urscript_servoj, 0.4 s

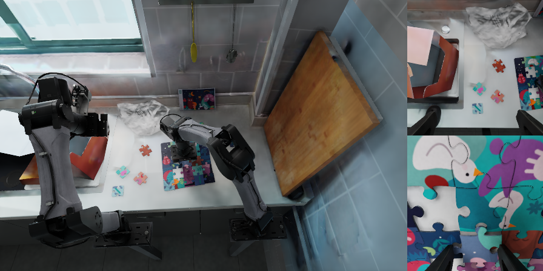R joints 42 122 90 -58 0 36, 290 20 18, -1 -1 -100, 11 -99 0, 51. L joints 13 76 99 -84 6 12, 272 301 313, 49 2 -87, 1 -100 -2, 92. Camera -163 -34 919, 54 -3 -84, -4 -100 1
servoj([0.7370, 2.1281, 1.5729, -1.0190, 0.0063, 0.6233]) # right
rq_move(112) # right
servoj([0.2322, 1.3219, 1.7259, -1.4642, 0.1074, 0.2091]) # left
rq_move(0) # left

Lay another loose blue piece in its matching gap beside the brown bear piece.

servoj([0.7372, 2.1240, 1.5802, -1.0303, 0.0064, 0.6129]) # right
rq_move(82) # right
